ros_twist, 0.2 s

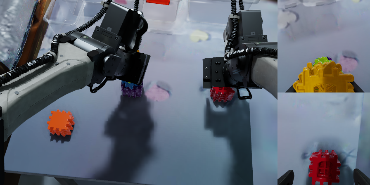R 379 -217 76, 42 -1 -91, -2 -100 0, 85. L 388 16 119, 51 -20 -84, -37 -93 0, 61. Camera -31 -20 733, 49 2 -87, 0 -100 -2

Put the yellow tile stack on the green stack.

right_twist: {linear: {x: 0.000, y: 0.000, z: 0.000}, angular: {x: 0.00, y: 0.00, z: 0.00}}
right_gripper: {position: 0.086}
left_twist: {linear: {x: 0.000, y: 0.000, z: 0.000}, angular: {x: 0.00, y: 0.00, z: 0.00}}
left_gripper: {position: 0.086}
